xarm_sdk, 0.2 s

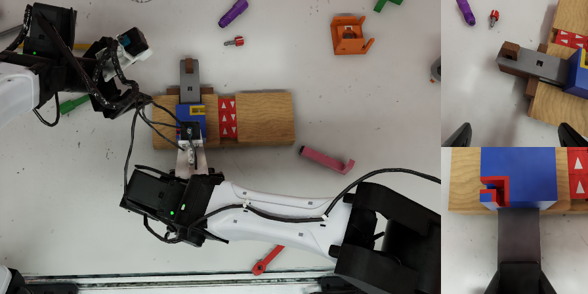R 205 11 37, 50 0 -86, 2 -100 1, 30. L 378 107 71, 24 -70 -68, -94 -34 2, 80. Camera 0 0 854, 31 -5 -95, -3 -100 4
right.set_servo_cartesian([204.6, 11.4, 36.9, 179.5, -30.3, 1.3])
right.set_gripper_position(277)
left.set_servo_cartesian([378.1, 106.9, 71.5, 178.6, -47.4, -69.0])
left.set_gripper_position(739)

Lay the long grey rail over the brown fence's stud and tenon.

right.set_servo_cartesian([204.7, 11.6, 37.0, 179.6, -30.3, 1.3])
right.set_gripper_position(0)
left.set_servo_cartesian([377.4, 109.2, 71.8, 178.5, -47.4, -68.9])
left.set_gripper_position(705)
